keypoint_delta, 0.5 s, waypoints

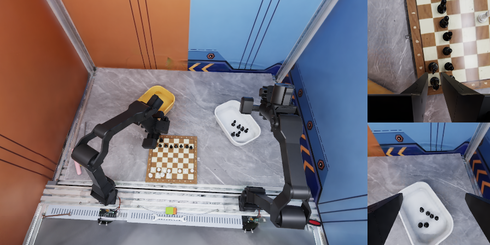R 318 654 445, 6 65 76, 100 1 -8, 86. L -110 871 392, 25 97 -4, -16 0 -99, 17. Camera 940, 1 88 47, 100 -1 0

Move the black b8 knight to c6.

L507521498498500497500500505
